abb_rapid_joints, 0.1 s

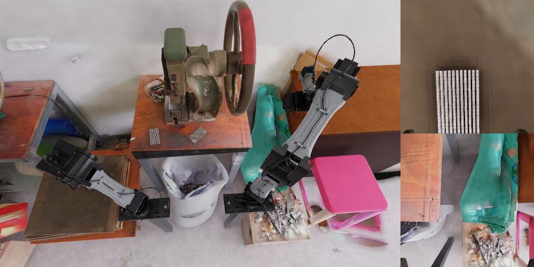R joints -41 89 110 -89 -18 -36, 268 -382 314, 47 0 -88, -1 -100 -1, 92. L joints 63 111 48 -9 8 24, 178 527 -53, 26 21 -94, 62 -78 0, 76. Camera -175 2 919, 50 -3 -87, -6 -100 0
T_ROB_R: MoveAbsJ [-40.8,88.6,109.8,-88.9,-18.1,-36.2], vmax, fine, tool0;
T_ROB_R: g_MoveTo 92.2;
T_ROB_L: MoveAbsJ [63.5,111.5,48.3,-8.9,8.3,24.1], vmax, fine, tool0;
T_ROB_L: g_MoveTo 76.4;

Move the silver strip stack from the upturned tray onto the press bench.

T_ROB_L: MoveAbsJ [64.4,115.3,47.2,-4.6,8.2,24.2], vmax, fine, tool0;
T_ROB_L: g_MoveTo 76.2;
